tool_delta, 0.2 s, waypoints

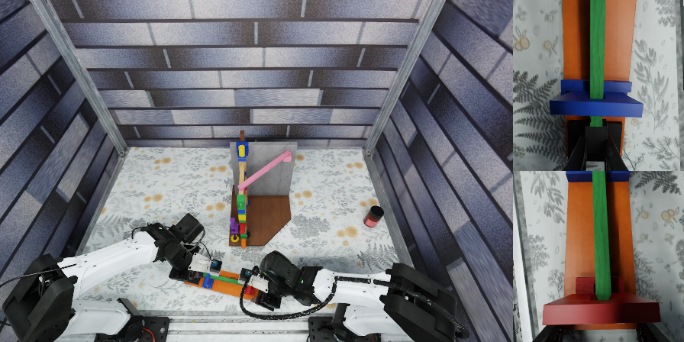R 3 861 232, -56 82 13, 23 0 97, 66. L -189 833 275, 25 97 -4, -21 1 -98, 17. Camera 875, 0 77 64, 100 0 0

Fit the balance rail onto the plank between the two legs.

R480497503500492502459 L502504505499498500483
